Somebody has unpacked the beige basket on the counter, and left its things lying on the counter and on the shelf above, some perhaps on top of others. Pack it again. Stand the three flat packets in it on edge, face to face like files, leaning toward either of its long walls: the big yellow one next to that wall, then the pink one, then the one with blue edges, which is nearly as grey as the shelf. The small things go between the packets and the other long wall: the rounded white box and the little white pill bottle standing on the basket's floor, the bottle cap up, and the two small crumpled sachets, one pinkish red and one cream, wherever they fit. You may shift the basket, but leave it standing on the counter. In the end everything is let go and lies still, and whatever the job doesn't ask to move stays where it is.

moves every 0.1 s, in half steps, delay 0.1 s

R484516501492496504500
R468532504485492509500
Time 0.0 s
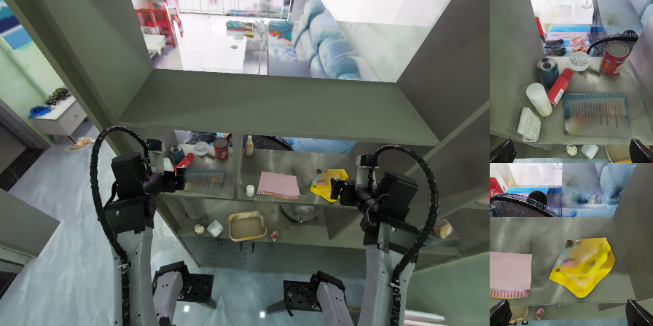C551 R586629336507554584600497493093 L446629344505552585600498496093

R450552503475488512500
R438564500467486516500
R450556495471490514500
R449558489469492512500
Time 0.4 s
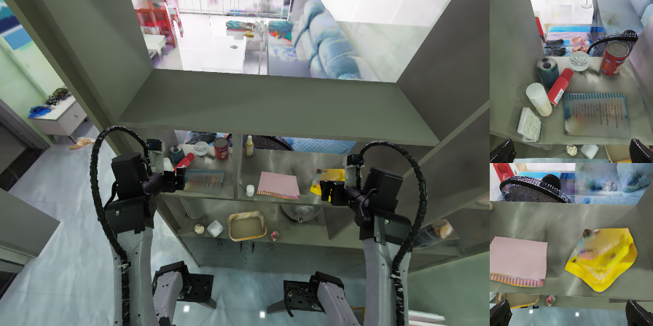C551 R578636337497564577600502502093 L446629344505552585600498496093

R447560487467492510500
R449554485468490508500
R449560483466490506500
R447562479462490504500
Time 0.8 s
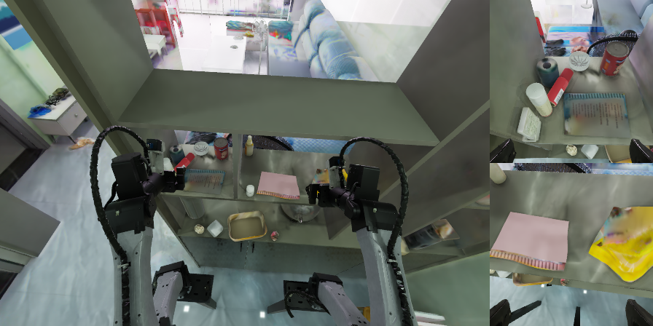C551 R569645337488574566599508509093 L446629344505552585600498496093

R451554479466492502500
R450556473464492500500
R450556471464490498500
R454548473468492498500
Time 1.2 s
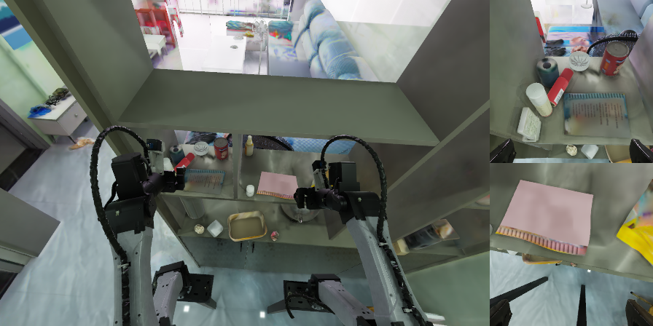C551 R559653335482584551598511515093 L446629344505552585600498496093

R452550469466490494500
R450552465465490492500
R458544467469490492500
R458546465469490488500
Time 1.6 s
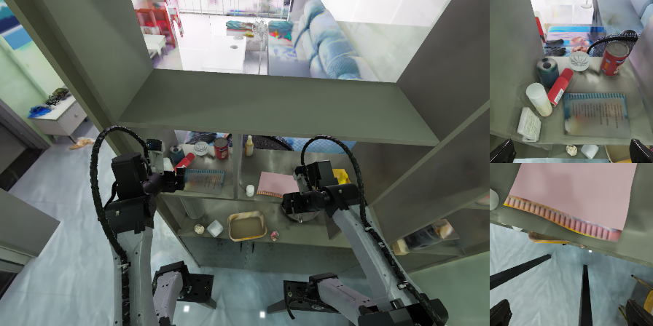C551 R550661331480592534597512523093 L446629344505552585600498496093

R456546463467488486500
R460542464471488486500
R458542463471488484500
R457538461473488482500
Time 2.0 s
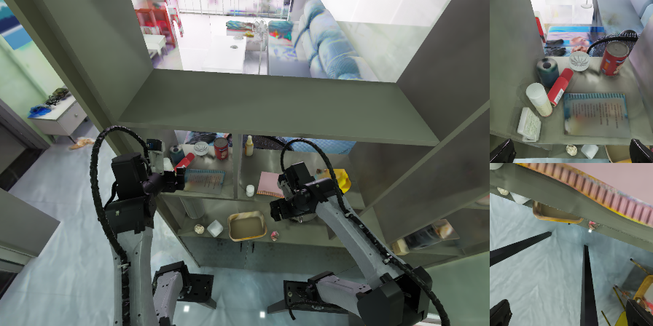C551 R541670326483597518595511530093 L446629344505552585600498496093

R462532462475488482500
R462536462477488479500
R459538460476488475500
R462534462481488477500
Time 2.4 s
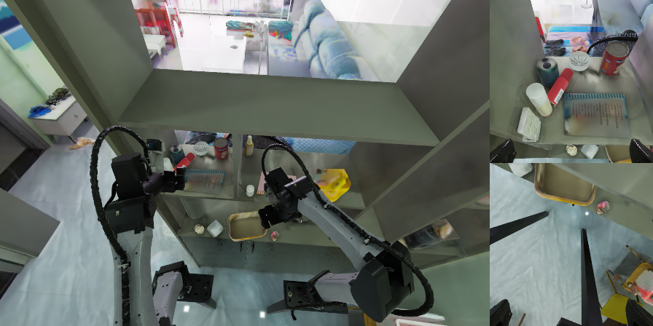C551 R533677321490599504592508538093 L446629344505552585600498496093

R460538464482490473500
R462540464484492471500
R458540465484490469500
R456546467488494469500
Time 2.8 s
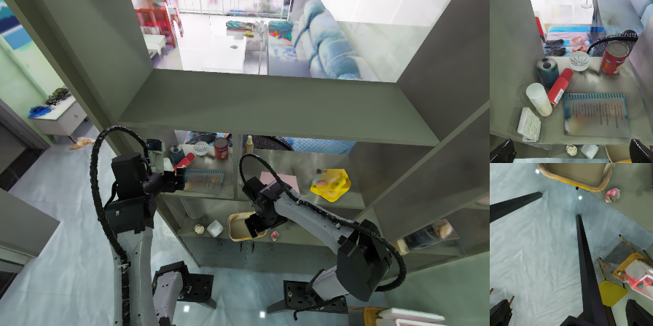C551 R524684315501600495589501546093 L446629344505552585600498496093

R458548473492498468500
R456552477496500466500
R473534486498502474500
R474538496503508476500
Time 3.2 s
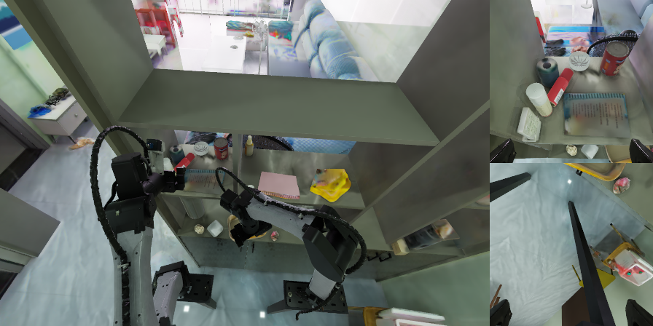C551 R514694311515598490586492551093 L446629344505552585600498496093

R470540502509514477500
R458554507510516475500
R472542502509512479500
R473542510511518481500
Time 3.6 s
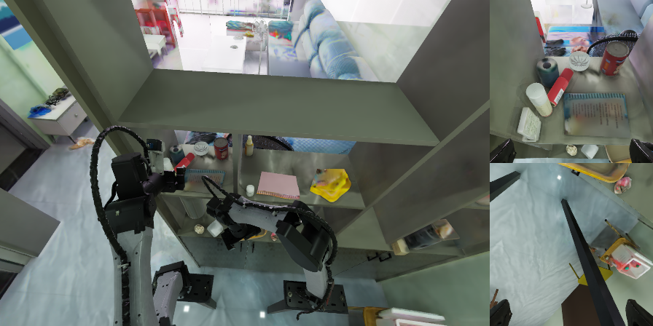C551 R507702310523597491587484547093 L446629344505552585600498496093

R471542520517524483500
R458554529521526483500
R477544517515520483500
R479544517517522485500
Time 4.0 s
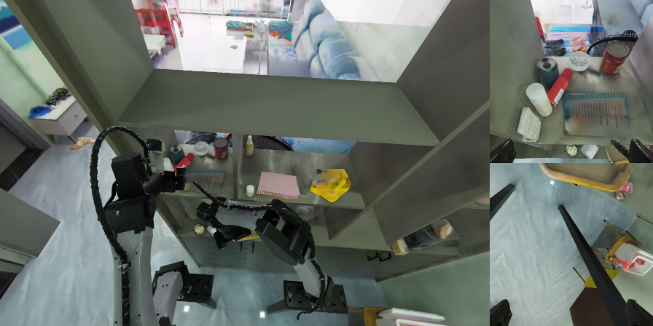C551 R500710314527596495590477537093 L446629344505552585600498496093

R476542526521526487500
R468548532523528489500
R466558532525530488500
R470562532525532488500
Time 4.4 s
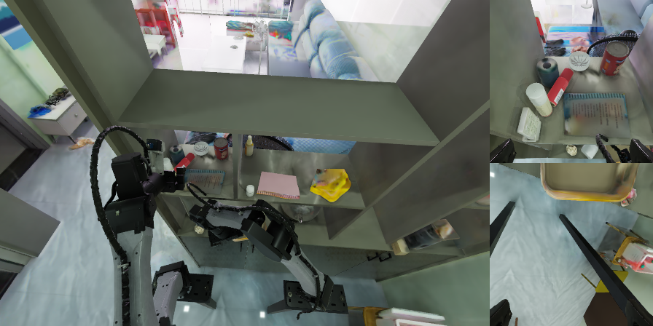C551 R494716317528596500593473526093 L446629344505552585600498496093

R474552532523528491500
R472552536526530492500
R474554538528532494500
R478548533526528494500
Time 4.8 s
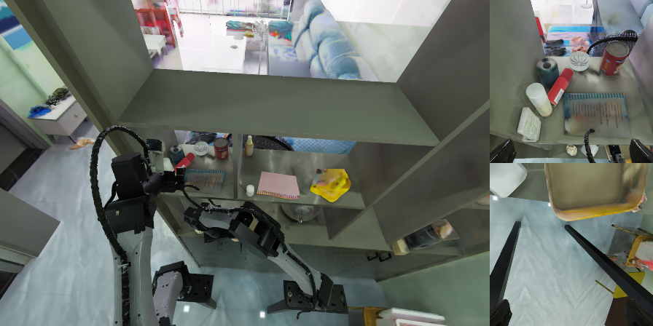C551 R486727323528596507596471507093 L446629344505552585600498496093

R480554531526530496500
R478558533528532498500
R480550531524528499500
R478556535526528498500
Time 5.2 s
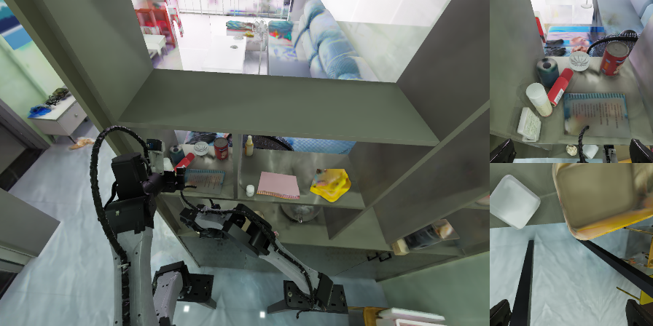C551 R480735329526596514596475489093 L446629344505552585600498496093

R478560537526530500500
R484552533524526501500
R486558533524528503500
R486560535526528502500
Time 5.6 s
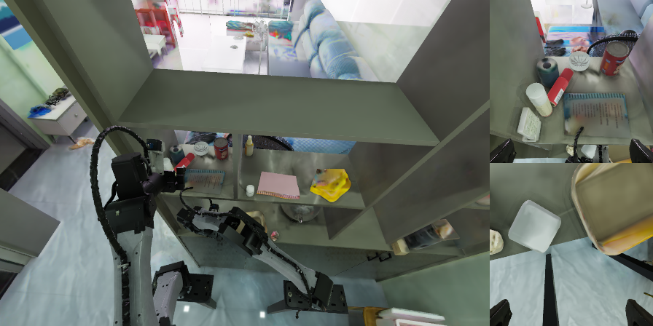C551 R474743334523595521595483474093 L446629344505552585600498496093

R484554535524526503500
R486560537524526504500
R492560537522524505500
R492558537522522507500
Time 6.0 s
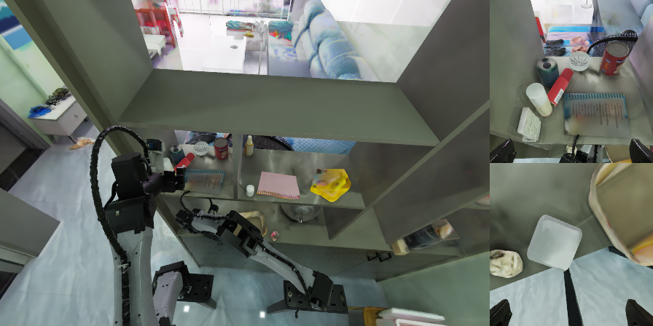C551 R468752340519594528592493461093 L446629344505552585600498496093

R504544526516516501500
R511538521512512497500
R513534521510508495500
R515534523510508495500
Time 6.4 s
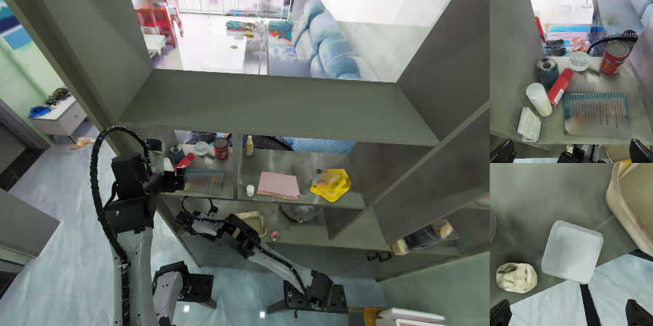C551 R464758343515593533589501455093 L446629344505552585600498496093

R523536521507506492500
R529536518505506490500
R529528514505506490500
R533524510503504490500
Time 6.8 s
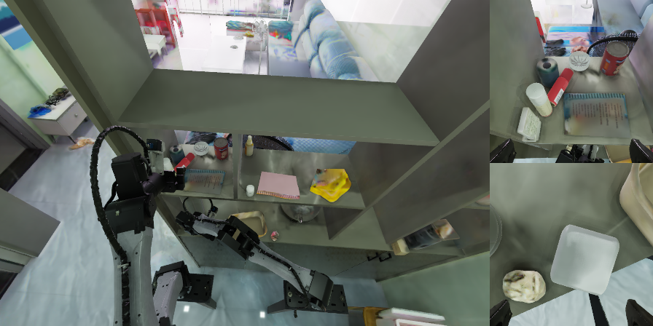C551 R463762346513593535588505453093 L446629344505552585600498496093

R533524510503504488500
R533528512503504488500
R535530510503502488500
R538526506501502486500
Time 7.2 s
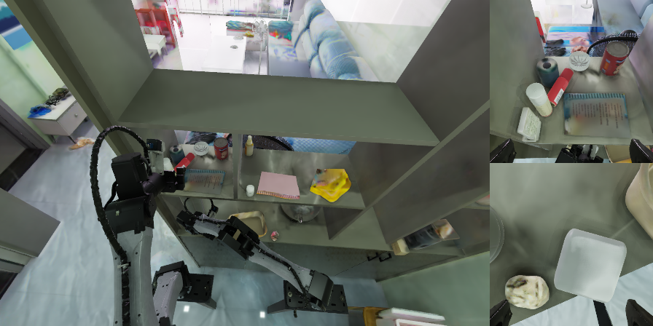C551 R463763347512593535588507452093 L446629344505552585600498496093

R536520504501502486500
R536518502501502486500
R534518500501502486500
R534518500501502486500
R536518500501502486500
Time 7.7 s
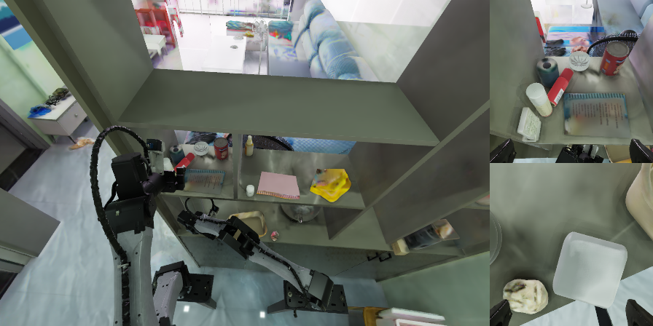C551 R463764348513593536587507452093 L446629344505552585600498496093

R532516500501502486500
R524510499499502490500
R514504499500500492500
R504496500
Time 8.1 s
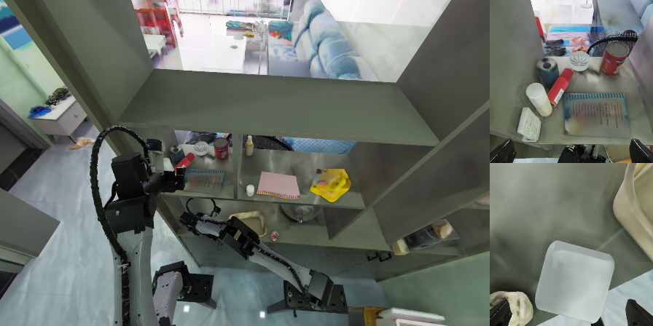C551 R467767348518592536587502451093 L446629344505552585600498496093

R496492502
R494494500
R494496500
R494496500
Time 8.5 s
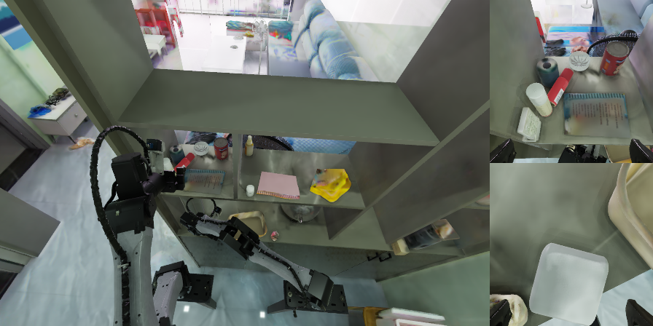C551 R468767348520591536587500451093 L446629344505552585600498496093

R494498500
hold
hold
hold
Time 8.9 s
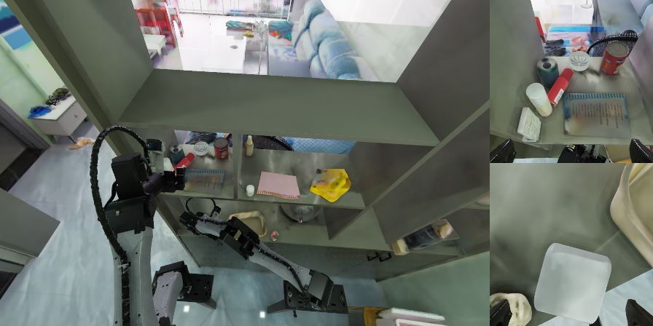C551 R467766348519591536587501451093 L446629344505552585600498496093

R502502496
R502502496
R502504496
R502504498
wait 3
R508512501
R512522505
R510518505
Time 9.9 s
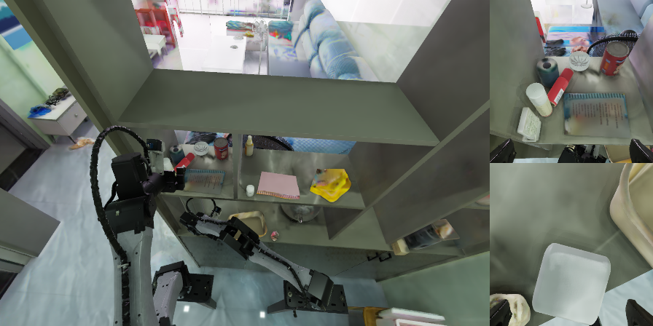C551 R468767348519591536587501451093 L446629344505552585600498496093

R503516514
R503518518
R505522518
R503518514
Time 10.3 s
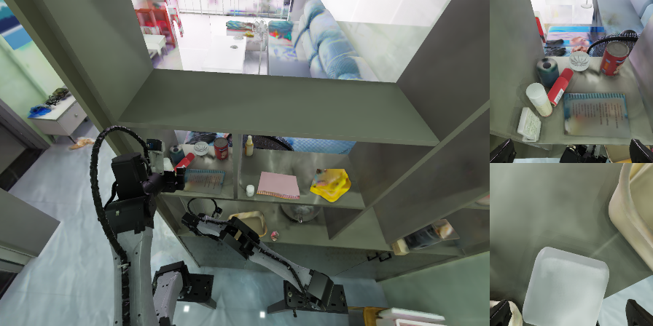C551 R469770348520591536587500451093 L446629344505552585600498496093

R499514512
R495510510
R495510510
R499510508
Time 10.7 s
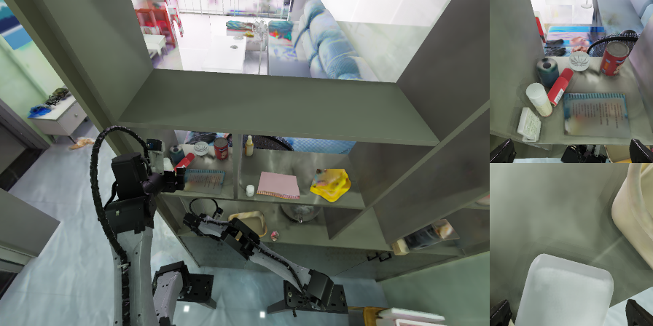C551 R470773349519591536587501451093 L446629344505552585600498496093

R498512506
R500506506
R502502506
R502498504
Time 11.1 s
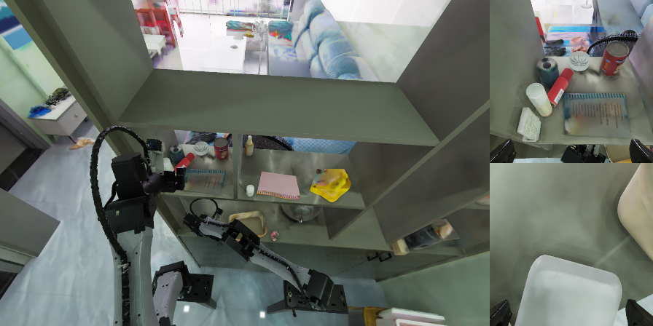C551 R469775349519591536587501451093 L446629344505552585600498496093

R500498506
R500498506
R500498506
R504500504
R504500502
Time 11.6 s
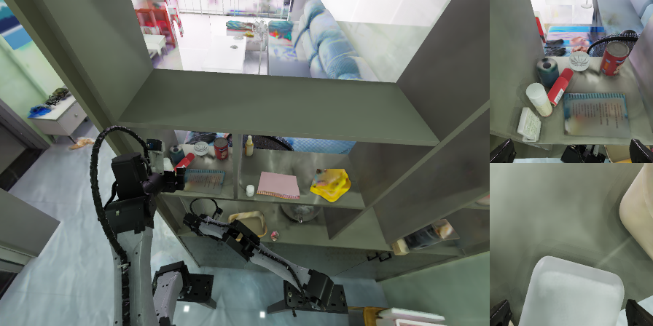C551 R469774350518591537587502451093 L446629344505552585600498496093

hold
hold
hold
hold
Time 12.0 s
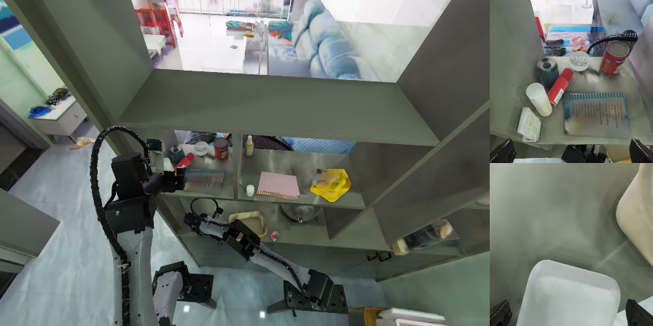C551 R470774350519591536587501451093 L446629344505552585600498496093

R498500498498500500460
R498502498498500500460
R500502498498500500467
R502502496498500500469
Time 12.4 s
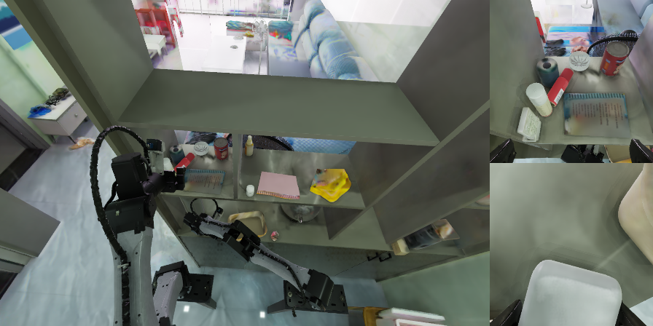C551 R470774350519591536587501451073 L446629344505552585600498496093

R502502496498500500469
R502502496498500500469
hold
R502502496
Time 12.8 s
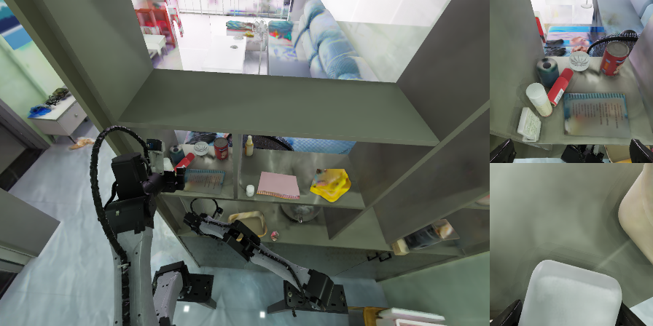C551 R470774350519591536587501451073 L446629344505552585600498496093

R502502496
R502502496
R502502496
R502502496
R502502496
R502502496
R490472503500500504490
R477440509502500508490
R476410505502500508490
R468378506505500510490
R457340511509500513490
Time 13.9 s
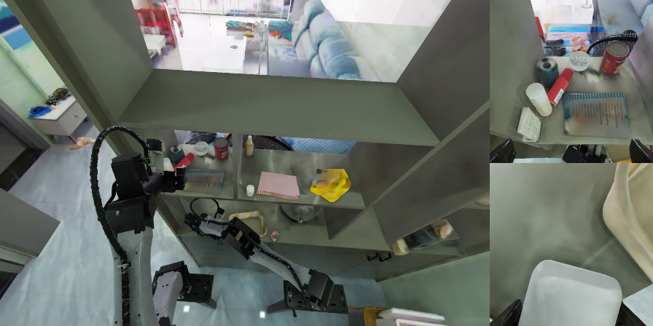C551 R473773348523592533587496451073 L446629344505552585600498496093

R445356521513500519490
R447350519513500519490
R468380506510488507490
R495404490506474494490
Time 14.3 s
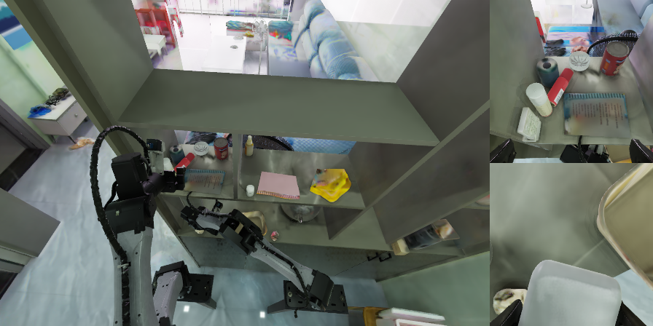C551 R471755349520592534587499452073 L446629344505552585600498496093

R506422498507462490490
R507430512511452489490
R506430532515448489490
R503426546519446491490
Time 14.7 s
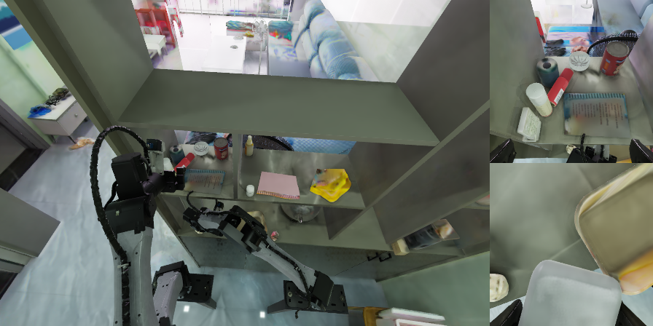C551 R477751344523591533594489467073 L446629344505552585600498496093

R505424552521446491490
R516424557521448489490
R526426559521450487490
R530430556521450485490
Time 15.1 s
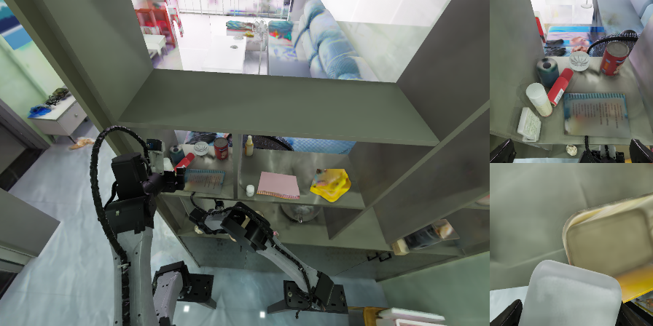C551 R483748345522590539598480490073 L446629344505552585600498496093

R539442552517450485490
R543452549515450487490
R521454547516462495490
R519466547512466505490
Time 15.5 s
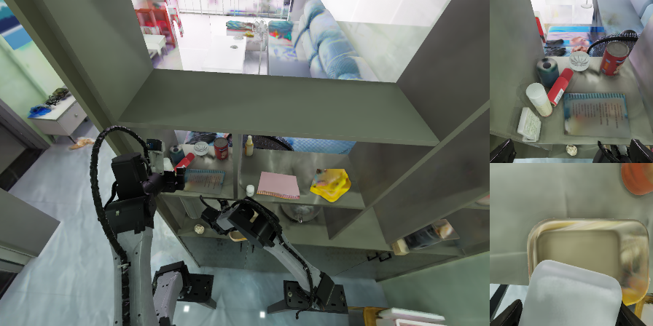C551 R495747347523587543594469514073 L446629344505552585600498496093

R515476547509466513490
R507474542507472516490
R510480539504476526490
R506484538502476536490
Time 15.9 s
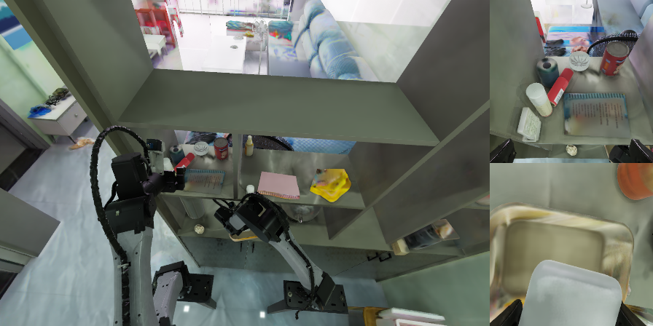C551 R508750348520589542589466530073 L446629344505552585600498496093

R514480529503478546490
R516476533505480552490
R500456538514482559490
R483436547522482563490
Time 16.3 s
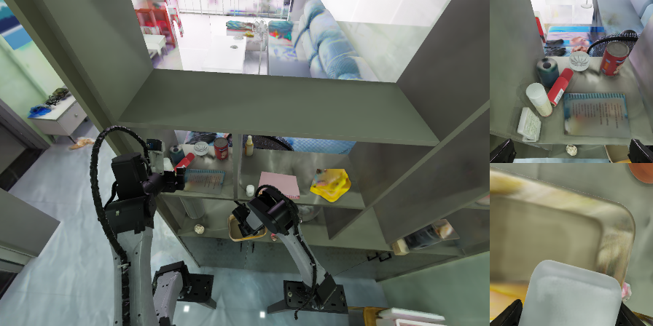C551 R520755346506594534591480537073 L446629344505552585600498496093

R459444555525484555490
R446458559527486542490
R441472556524490531490
R454484541519492523490
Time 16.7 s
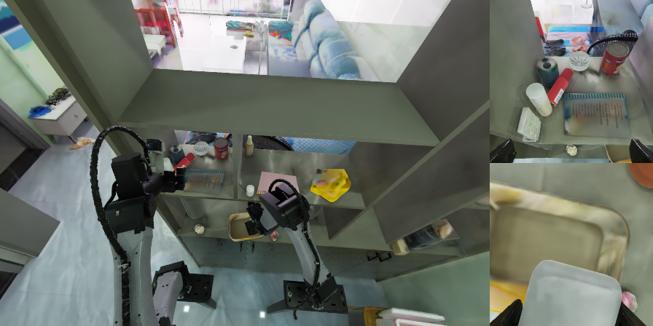C551 R522752348488592538592496539073 L446629344505552585600498496093

R466496530513494517490
R472500528511496513490
R470498530511496511490
R470496536513498511490
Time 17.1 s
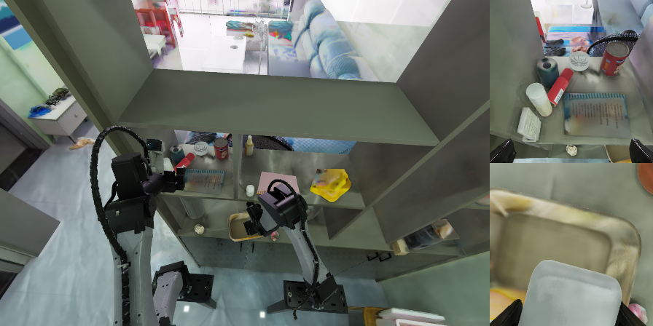C551 R520755349484591539591498541073 L446629344505552585600498496093

R470492534513498511490
R474488530513498511490
R476484528513498511490
R476482528513498511490
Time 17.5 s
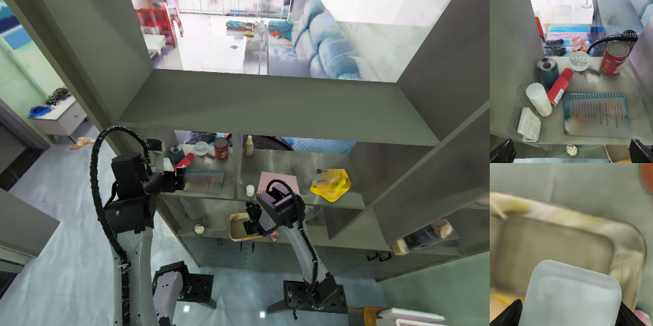C551 R519756350484591539591499541073 L446629344505552585600498496093

R476482526511498509490
R477484523511498509490
R479486521509498509490
R485488515506498508490
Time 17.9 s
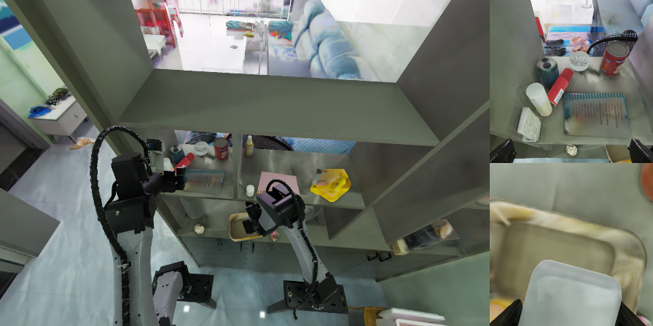C551 R518755352482589542591499541073 L446629344505552585600498496093

R491492509
R496496504
hold
hold
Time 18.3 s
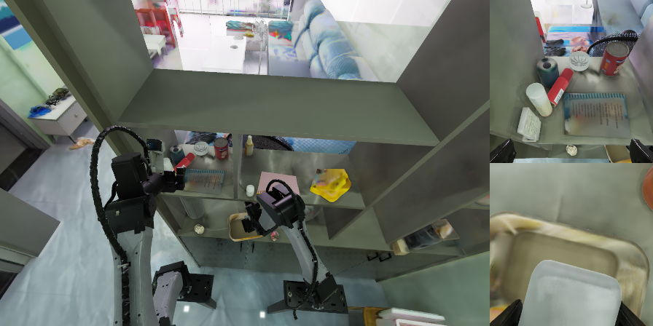C551 R516754353479588543591501542073 L446629344505552585600498496093

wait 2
R502516504
R502534508
R504552506
R508562500
R508558498
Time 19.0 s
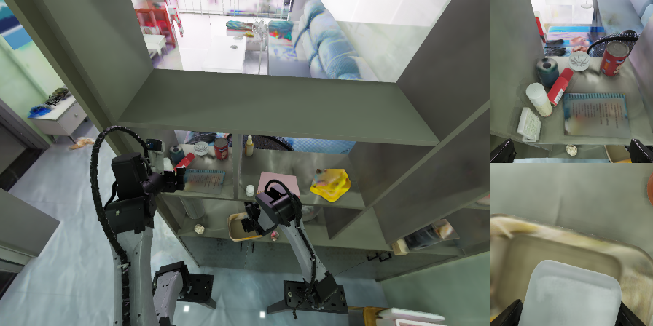C551 R516759355479588544591501542073 L446629344505552585600498496093

R506552502
R502544506
R504542508
R504538504
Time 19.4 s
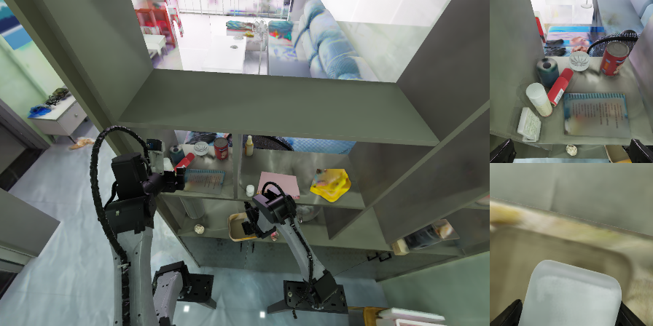C551 R517768354479588543591501542073 L446629344505552585600498496093

R506534502
R504520502
R502508502
R502502502500500500515
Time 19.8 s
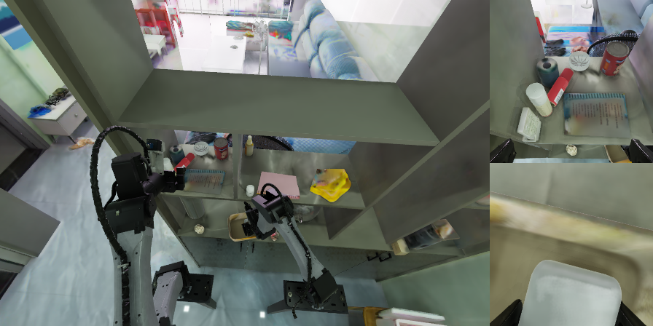C551 R517772355479588543591501542073 L446629344505552585600498496093

R502502500500500498515
R504502498500500498514
R506502496
R506504494
